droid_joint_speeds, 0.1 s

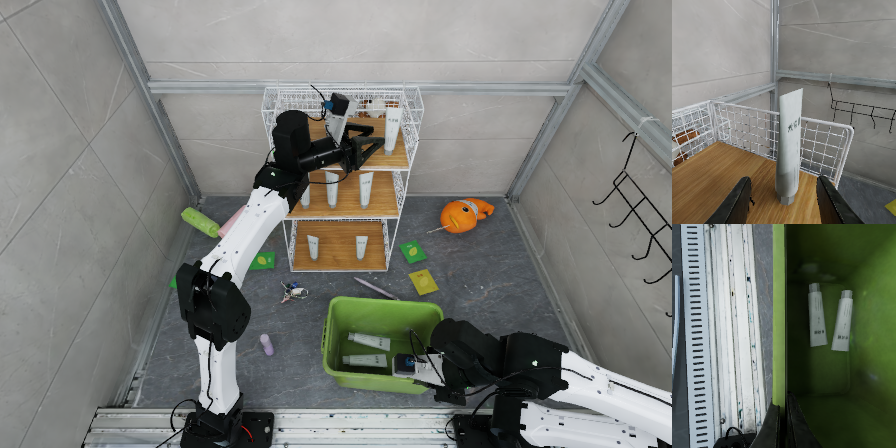R joints 66 48 46 -58 -6 -19, 70 -104 160, 11 50 -86, 99 -8 8, 3. L joints -23 113 118 -1 43 -5, 470 -15 463, 40 -91 6, -91 -40 4, 46. Camera -129 59 883, 65 1 -76, 1 -100 0

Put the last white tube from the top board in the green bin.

[0.00, 0.00, 0.00, 0.00, 0.00, 0.00, 1.00, -0.12, 0.29, 0.39, -0.10, -0.13, 0.01, 0.48]
